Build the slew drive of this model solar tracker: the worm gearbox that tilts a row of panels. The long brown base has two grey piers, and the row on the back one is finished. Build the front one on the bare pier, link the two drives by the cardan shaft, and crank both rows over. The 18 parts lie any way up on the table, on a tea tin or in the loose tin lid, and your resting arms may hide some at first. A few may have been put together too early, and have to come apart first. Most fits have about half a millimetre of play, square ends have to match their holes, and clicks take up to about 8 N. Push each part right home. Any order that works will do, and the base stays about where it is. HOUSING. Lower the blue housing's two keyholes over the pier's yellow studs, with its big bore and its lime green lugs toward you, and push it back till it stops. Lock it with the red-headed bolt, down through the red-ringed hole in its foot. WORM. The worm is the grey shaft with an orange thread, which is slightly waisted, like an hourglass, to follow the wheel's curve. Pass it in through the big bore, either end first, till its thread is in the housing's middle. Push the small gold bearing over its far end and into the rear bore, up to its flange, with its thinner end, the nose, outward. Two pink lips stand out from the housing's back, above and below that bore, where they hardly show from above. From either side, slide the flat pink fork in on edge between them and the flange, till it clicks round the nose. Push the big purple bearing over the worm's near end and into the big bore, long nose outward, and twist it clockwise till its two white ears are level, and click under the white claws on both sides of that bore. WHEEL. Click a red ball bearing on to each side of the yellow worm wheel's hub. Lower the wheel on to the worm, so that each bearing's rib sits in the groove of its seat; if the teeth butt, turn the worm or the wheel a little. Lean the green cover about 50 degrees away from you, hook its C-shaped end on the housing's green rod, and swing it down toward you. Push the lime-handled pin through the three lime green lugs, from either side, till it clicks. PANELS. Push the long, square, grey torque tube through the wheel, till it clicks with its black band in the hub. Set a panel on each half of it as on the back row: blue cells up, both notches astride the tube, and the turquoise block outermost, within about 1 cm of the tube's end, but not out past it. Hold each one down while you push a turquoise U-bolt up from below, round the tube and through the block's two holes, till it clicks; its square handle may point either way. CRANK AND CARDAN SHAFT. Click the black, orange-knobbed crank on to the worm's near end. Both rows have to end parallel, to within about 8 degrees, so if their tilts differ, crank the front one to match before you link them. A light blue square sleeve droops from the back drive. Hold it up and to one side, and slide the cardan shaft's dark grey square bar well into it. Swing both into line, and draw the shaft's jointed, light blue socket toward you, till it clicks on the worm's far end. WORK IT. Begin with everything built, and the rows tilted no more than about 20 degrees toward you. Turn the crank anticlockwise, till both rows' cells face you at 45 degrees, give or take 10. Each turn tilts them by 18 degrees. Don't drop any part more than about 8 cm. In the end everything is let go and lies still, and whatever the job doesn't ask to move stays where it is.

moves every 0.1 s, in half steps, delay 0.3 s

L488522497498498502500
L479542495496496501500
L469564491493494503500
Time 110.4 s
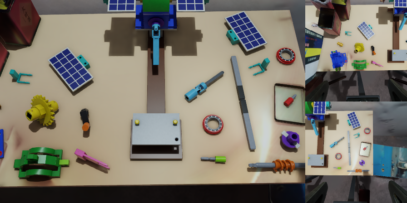C566 R589595318497587549600501504094 L414596314501589546600498502094

L461562491499494506500
L468538497505498507500
L466536498506498508500
L464542498506498510500
L461556493502498509500
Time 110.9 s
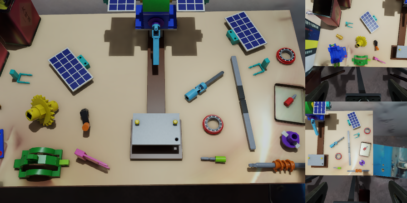C566 R589595318497587549600501504094 L410609312501593537600497507094

L461560491500498508500
L456558494502498509500
L456558494502498509500
L456558494502498509500
L456560494502500509500
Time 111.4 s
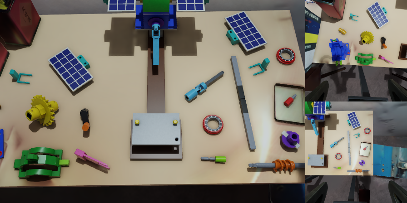C566 R589595318497587549600501504094 L404623309498594533599498511094

L456562494503500507500
L454566496501498506500
L456568496499498506500
L455572498497500505500
L456576494495500503500
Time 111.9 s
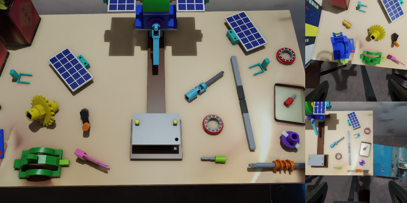C566 R589595318497587549600501504094 L397638305496596529599500515094

L455576492495498503500
L455576492497498503500
L455576490497500503500
L456578488495500503500
L456576488495500503500
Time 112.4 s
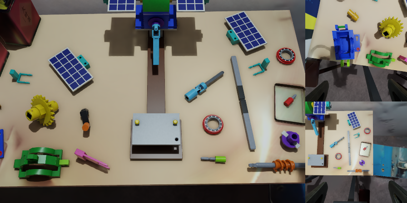C566 R589595318497587549600501504094 L390654302496597524598500520094

L459576491497500503500
L464570494497500503500
L468562497
L474550498499502504500
L480542499
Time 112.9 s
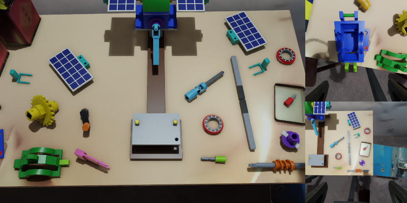C566 R589595318497587549600501504094 L383670298496598519597499523094

L485536501
L490532500
L492528498
L495524497498500500500
L497524495
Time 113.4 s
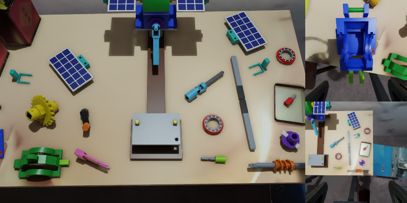C566 R589595318497587549600501504094 L379679298495598519597500524094

L497526493
L500526492
L500520492
L500514492
L500510492
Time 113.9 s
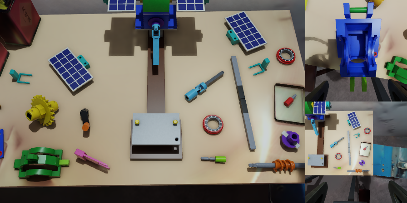C566 R589595318497587549600501504094 L378683299494598519597501524094

L502510490
L503510488
L503510488495500497500
L504508491
L504504493
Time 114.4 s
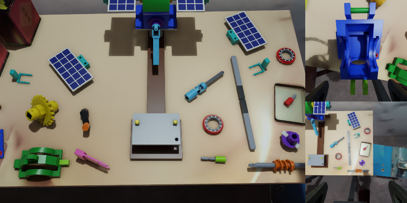C566 R589595318497587549600501504094 L378684299494598520597501524094

L503502497
L503502497
L503500497
hold
L502508498
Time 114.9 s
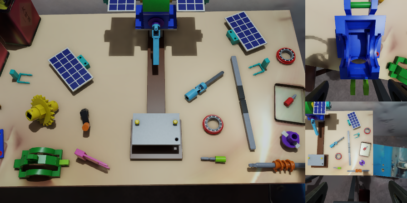C566 R589595318497587549600501504094 L378685298495598518597501524094

L504516501
L504522501
L503524503
L500522510
L496520516
L494520517
L492522517505500503500
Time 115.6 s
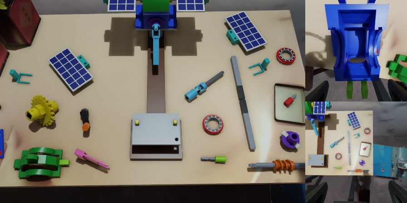C566 R589595318497587549600501504094 L380689296497599515597499524094

L494522517
L494522517
L494518517505500503500
L496516518505500503500
L496516518505500503500
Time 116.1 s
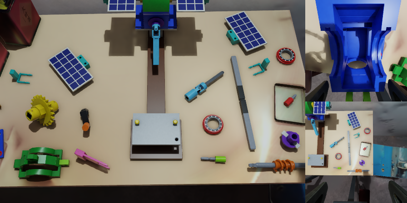C566 R589595318497587549600501504094 L379694297497599515597499524094

L496516518505500503500
L496514518505500503500
L498506518505500503500
L498502518505500503500
L498498516505500503500
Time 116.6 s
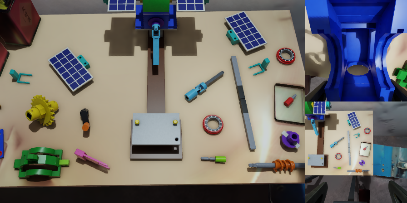C566 R589595318497587549600501504094 L379697297497599515597499524094

L498500516
L501500515
L501500515
L502500511
L501500506
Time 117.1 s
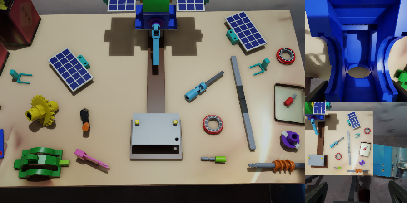C566 R589595318497587549600501504094 L378698298496599516597500523094

hold
hold
hold
L502500500500500498460
L502500498500500498460
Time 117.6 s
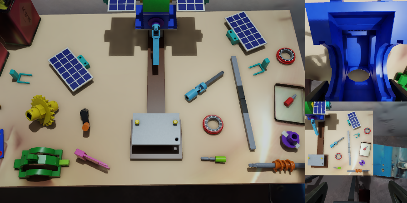C566 R589595318497587549600501504094 L378698299495598517597501523094

L502500500500500498460
L502500500500500500460
L502500500500500500460
hold
hold
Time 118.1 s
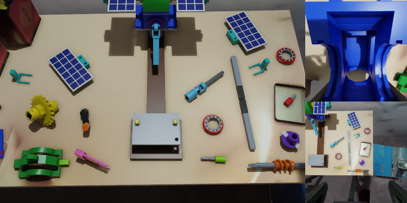C566 R589595318497587549600501504094 L378698299495598517597500524076

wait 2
L500488500
L500476500
L500456500
L500438502
L508412508
L514396522503500503490
L538384529503502503490
L557380529502502500490
L576378525502502500490
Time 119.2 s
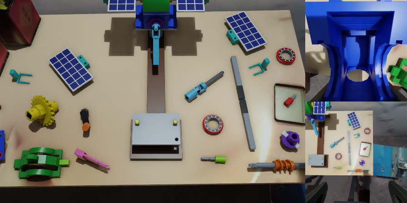C566 R589595318497587549600501504094 L381692298498599515597498523076

L586380519500498500490
L583402515500496502490
L575422513500494502490
L567436511499492504490
L538446513503490505490
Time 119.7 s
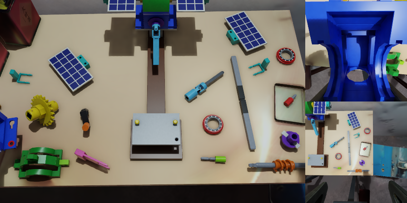C566 R589595318497587549600501504094 L398675302501599514599497516076

L541452519507490506490
L547456527509492506490
L565458531511496507490
L546460531511494505490
L545464529513492505490
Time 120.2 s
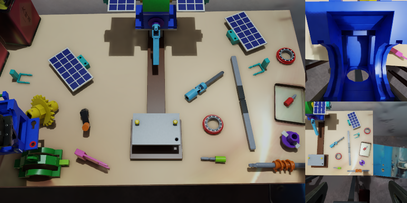C566 R589595318497587549600501504094 L414670300502600508599496515076

L551468530513490507490
L569472532513494507490
L552472532514494503490
L547474535514492503490
L553476537513490505490
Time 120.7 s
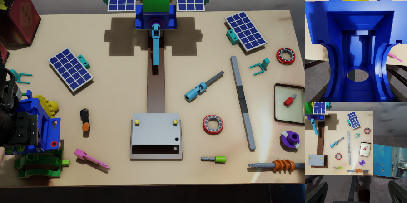C566 R589595318497587549600501504094 L428670301502600507599498511076

L573478541513494505490
L558476542516494504490
L557476548518492502490
L563476549518492502490
L580478553518496502490
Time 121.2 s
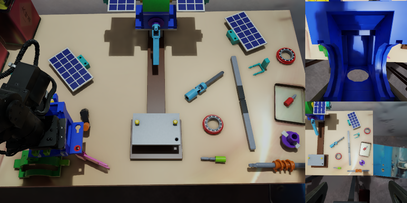C566 R589595318497587549600501504094 L443671299501600505600499508076

L566476552518496500490
L566476552521494499490
L571478549520492501490
L585480548518496500490
L571478549519496498490
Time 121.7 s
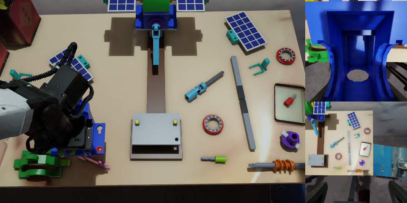C566 R589595318497587549600501504094 L455672300500600505600500506076

L571474549519494496490
L574474543519494498490
L592478539518496500490
L574476535517498498490
L570472536517496498490
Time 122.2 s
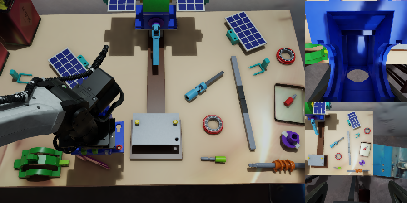C566 R589595318497587549600501504094 L469674301499600506600500505076

L572470537516496500490
L587468540516496500490
L571470530515498499490
L563470529515498499490
L552472526512496503490
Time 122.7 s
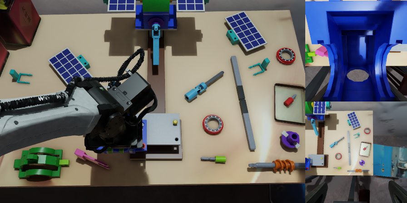C566 R589595318497587549600501504094 L484674303501600509600499503076

L555472529514496503490
L555470527514498501490
L535468526514498501490
L522476528512496503490
L516484528512496503490
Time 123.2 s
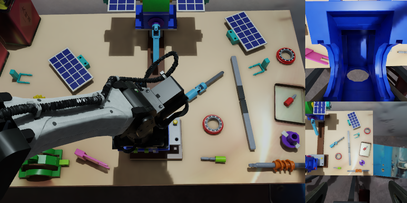C566 R589595318497587549600501504094 L498675303502599511600498501076

L516488528512496503490
L519486527514498501490
L524482530515498499490
L527480535515498497490
L529482535515498497490
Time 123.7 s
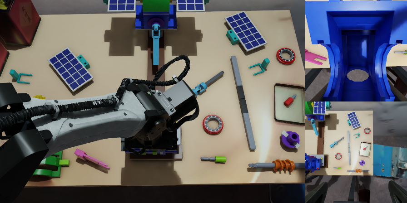C566 R589595318497587549600501504094 L501677302501599510600499502076

L525482532515498497490
L522482532515500497490
L519478533515500497490
L517474535515498497490
L516472537515498497490
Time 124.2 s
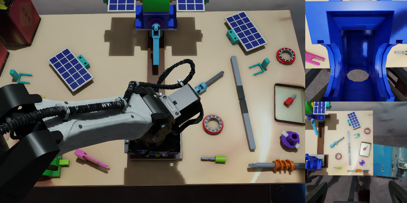C566 R589595318497587549600501504094 L503678301500599510600500501076

L517472535515498497490
L515474532513498497490
L513478532513498497490
L508484527511498496490
L500494508
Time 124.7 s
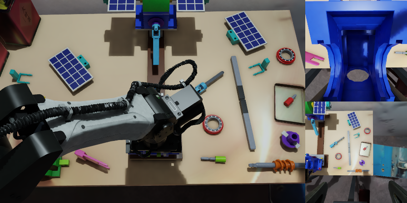C566 R589595318497587549600501504094 L504678302500599511600500502076

L495500497
L495500495
L495500495
L495500495
L495500495
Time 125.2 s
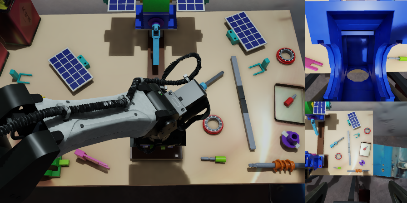C566 R589595318497587549600501504094 L506676306501598517600499502076

L495500495
L495500495
L495500495
L499498496
L500496498
L502496498
L502496498
L502500500
L502504502502502500490
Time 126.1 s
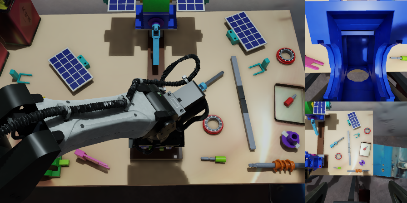C566 R589595318497587549600501504094 L505676305500599517600499502076

L502506502
L502508502
L502508502
L502508502
L502508502
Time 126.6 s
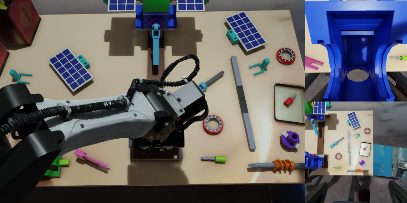C566 R589595318497587549600501504094 L505677305501599516600499502076

L502508502
L500510502
L500510502
L498510502
L498510502
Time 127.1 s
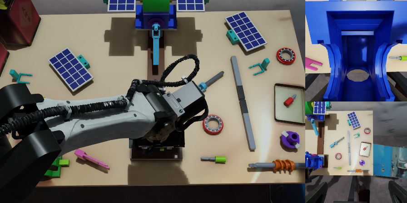C566 R589595318497587549600501504094 L505677305501599517600498502076

L496512499
L496512499
L496512499
L498510500
L498510500
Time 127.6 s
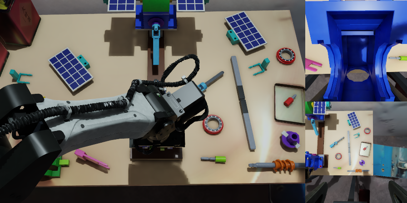C566 R589595318497587549600501504094 L506677306502599517600498501076

L498512502
L498512502
L498514500
L498512500
L500508500
L500510500
L498516500
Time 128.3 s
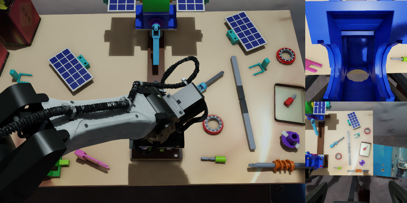C566 R589595318497587549600501504094 L505679306501599517600499501076

L498516500
L500512500
L502506500
hold
hold
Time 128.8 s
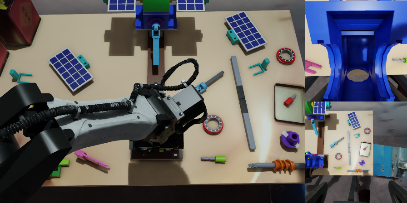C566 R589595318497587549600501504094 L505681306500599517600499501076

hold
L502500509
L500498516502498500490
L501496525
L503492533
L504486546509496498490
L505480559515494497490
L502472572523492499490
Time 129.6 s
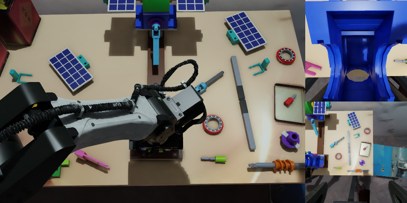C566 R589595318497587549600501504094 L505682306500599517600500501076

L501464584529488498490
L501464576529490498490
L502464574527490498490
L502464574527490498490
L502464574527490498490
